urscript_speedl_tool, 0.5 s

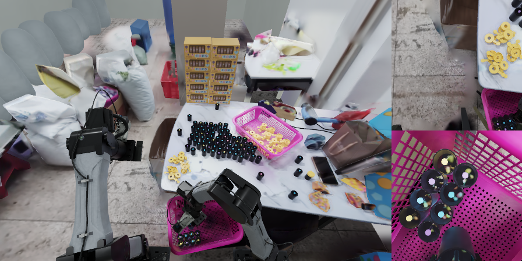R -22 924 249, -17 95 -25, -70 6 71, 27. L -246 529 379, 1 87 50, 100 0 -3, 92. Camera 846, 0 74 68, 100 0 0

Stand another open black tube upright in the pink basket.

speedl(in_tool([0.019, 0.020, 0.035, 0.03, 0.01, -0.10]), a=5) # right
rq_move(210) # right
speedl(in_tool([0.000, 0.000, 0.000, 0.00, 0.00, 0.00]), a=5) # left
rq_move(0) # left
